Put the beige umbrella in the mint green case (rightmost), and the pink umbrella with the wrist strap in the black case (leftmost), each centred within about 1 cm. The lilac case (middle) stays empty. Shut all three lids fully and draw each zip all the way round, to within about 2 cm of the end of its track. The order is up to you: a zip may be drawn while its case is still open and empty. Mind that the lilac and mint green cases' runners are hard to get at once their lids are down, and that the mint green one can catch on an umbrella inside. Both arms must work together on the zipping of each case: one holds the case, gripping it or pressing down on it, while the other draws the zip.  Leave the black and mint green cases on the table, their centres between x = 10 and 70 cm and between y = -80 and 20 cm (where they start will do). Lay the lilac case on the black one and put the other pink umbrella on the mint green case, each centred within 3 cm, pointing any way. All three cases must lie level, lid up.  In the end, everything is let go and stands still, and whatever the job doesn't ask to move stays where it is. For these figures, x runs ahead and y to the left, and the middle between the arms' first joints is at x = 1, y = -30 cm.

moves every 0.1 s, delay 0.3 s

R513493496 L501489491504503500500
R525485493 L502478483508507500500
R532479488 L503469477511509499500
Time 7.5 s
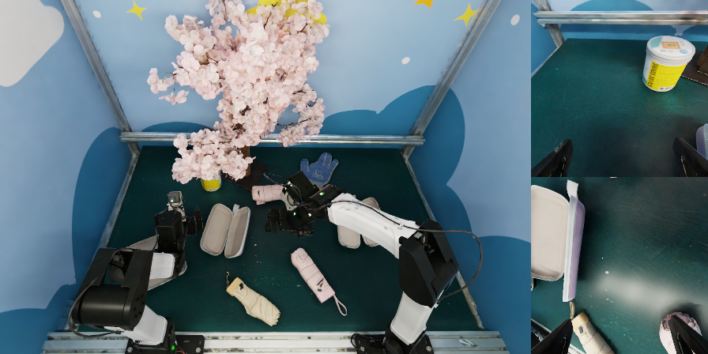C550 R523696358457590512590541516091 L444702381488541590599502513091

R538472489 L503461479514511500500
R540472488501498500500 L505462481514512500500
R538478486500497499500 L506469482513512501500
R540485486498497496481 L507470482513512500480
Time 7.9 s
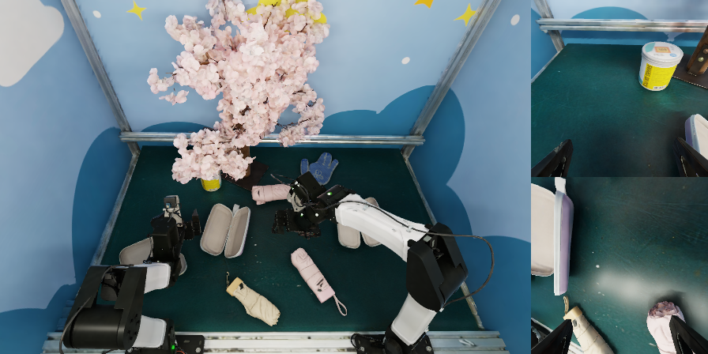C550 R529694356459590512591539514091 L444697376492535593600500509091

R543490484496496493481 L507469483513512500480
R543492485496496492490 L507466484514512500489
R545492485496496491485 L507465485515512500482
R545490485497496491485 L508468485514512500482
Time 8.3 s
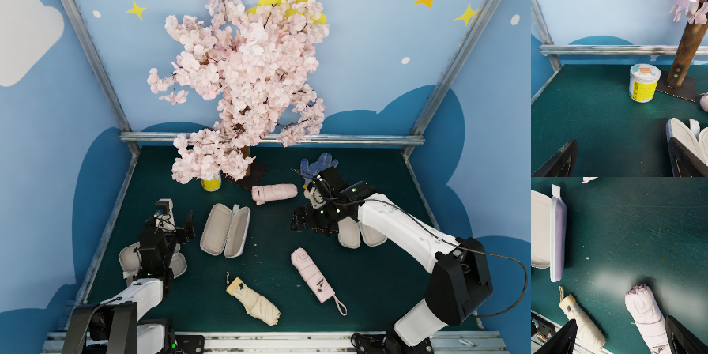C550 R542688355461591513592538513077 L445688370501523597600498499077

R545490486498496491492 L507470486514512500490
R546489487498496490485 L508467486515512499482
R547489487498496490485 L508465485516512499482
R546489488498496490492 L508465485516512499490
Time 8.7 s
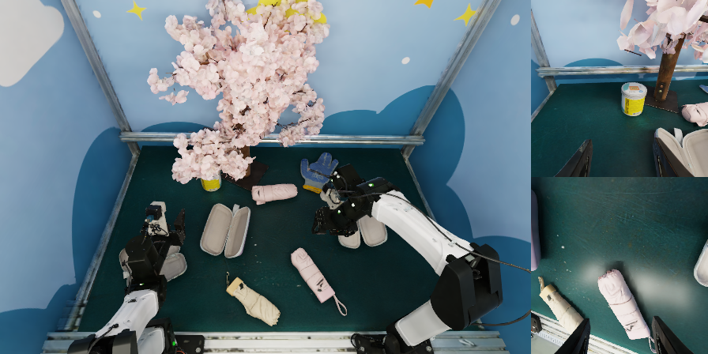C550 R557687352469595508595530512058 L445677365511508599599498489054

R546488488499496490485 L507473489512509499500
R546486489499496490485 L507483493508506500500
R545486489499496490492 L506490495505504500500
R545486490499496490485 L503493496503502500500
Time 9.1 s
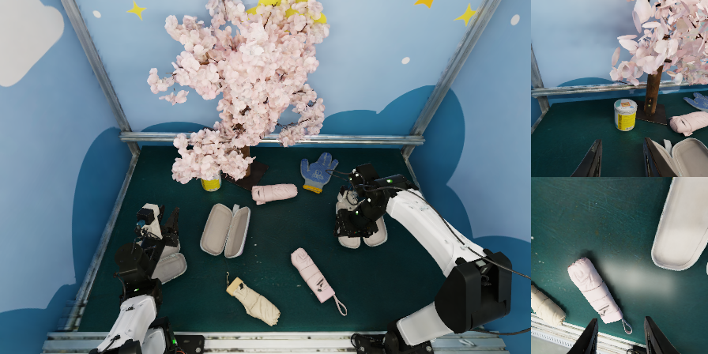C550 R569687350477597504597523511040 L445670362519496598598498481037

R545487489498495490485 L502495496503502500500
R542487489499495490492 L502495497
R531488491499496493500 L501497498
R525488491500496494485 L499498499
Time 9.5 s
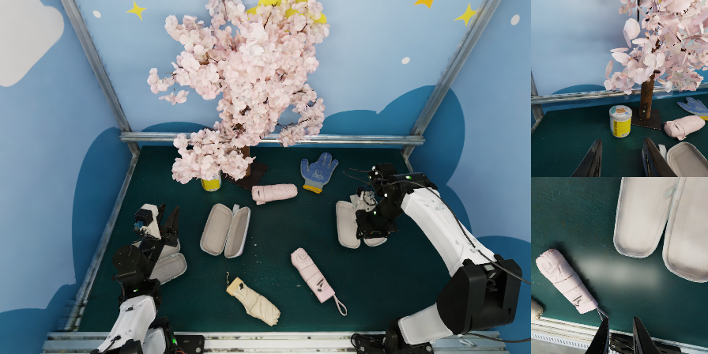C550 R583685348486599501598514511019 L447667361522493597597498478037

R522488492500496494485
R522488493500497494500
R520489494500497495500
R517489495500498496500
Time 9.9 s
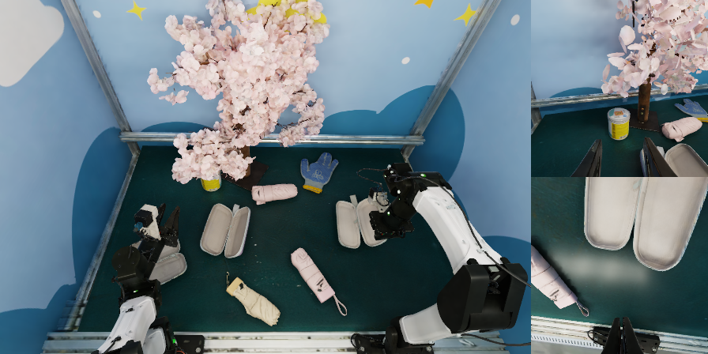C550 R593684346492600499599508512002 L447666361523491597597499476037

R514490495500498497500
R512490495500498497500
R512491495500498497500
R512491495500498497500
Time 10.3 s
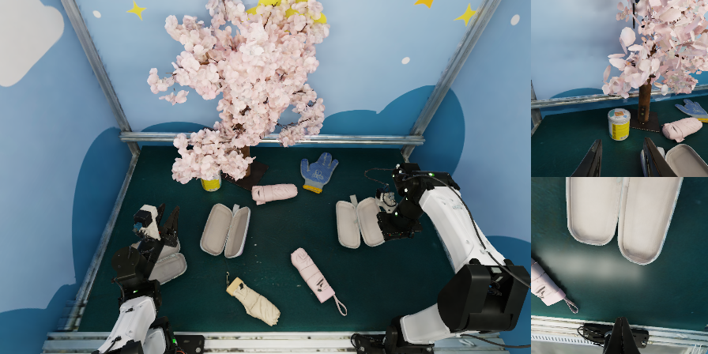C550 R598684346496600498599504513000 L447666361523490597597499476037

R511491496501498497500
R507491497
R504491497
R503491497
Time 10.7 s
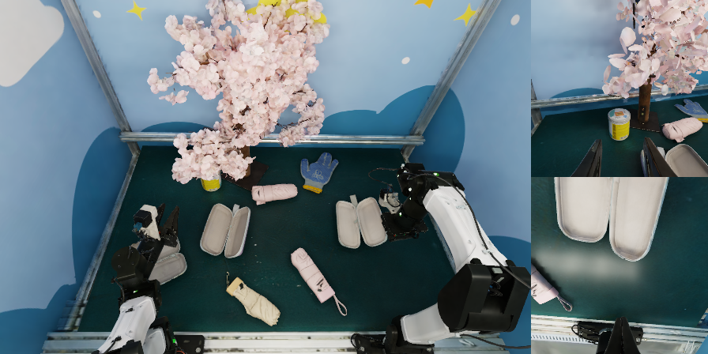C550 R601683345498600497599502514000 L447666361523490597597499476037

R503491497
R502491497
R502492498
R501495498
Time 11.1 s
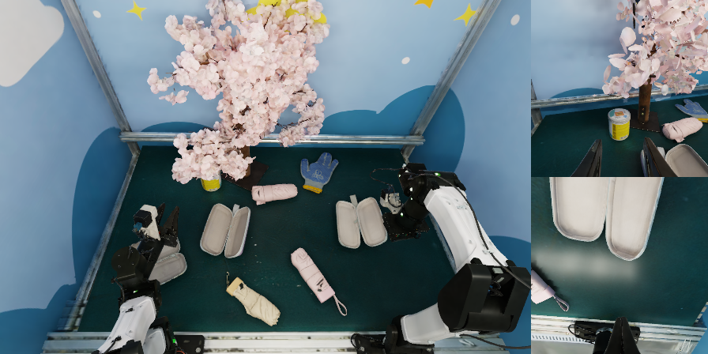C550 R602683345499600497599501515000 L447666361523490597597499476037

R501498498
hold
hold
hold
